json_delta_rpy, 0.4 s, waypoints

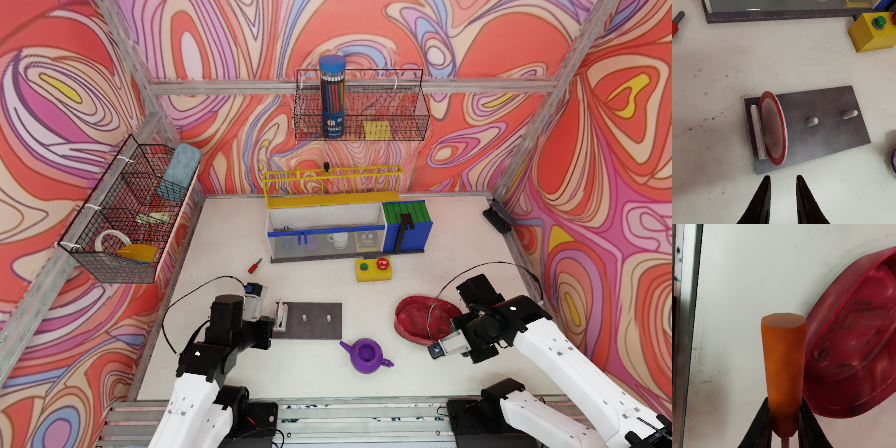R 142 -239 105, 11 11 -99, 94 32 14, 18. L 200 234 114, 59 -33 -74, -23 -94 24, 20. Camera -118 65 891, 64 -1 -77, -1 -100 0

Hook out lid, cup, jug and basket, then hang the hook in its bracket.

{"right": {"position": {"x": 11.3, "y": 40.8, "z": 61.4}, "rotation": {"roll": 15.0, "pitch": 6.5, "yaw": -0.2}, "grip": 0.00}, "left": {"position": {"x": 6.1, "y": -15.6, "z": 22.3}, "rotation": {"roll": -2.7, "pitch": -4.4, "yaw": -5.6}, "grip": 0.22}}
